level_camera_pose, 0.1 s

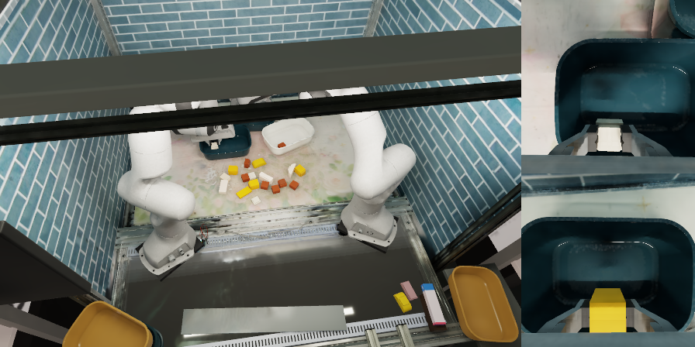R -44 1101 1177, 1 100 -1, 100 -1 5, 31. L -215 1106 987, 1 100 0, 99 -1 17, 24. Camera 1191, 0 81 59, 100 0 0
R489775544501600499600499505031 L446776497501600500599499517024

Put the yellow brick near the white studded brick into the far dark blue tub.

R487787546500600500600500505026 L446787498500600499599500515019
